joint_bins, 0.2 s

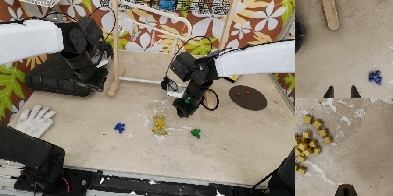R joints 43 100 66 -44 -1 -9, 256 -62 51, 13 15 -98, 79 -61 1, 7. L joints -14 73 58 -55 1 1, 268 234 133, 32 -9 -94, -26 -97 0, 23. Camera -162 38 539, 70 4 -71, 9 -100 3

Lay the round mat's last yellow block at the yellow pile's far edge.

130 136 135 129 127 125 4 128 128 128 128 128 128 68
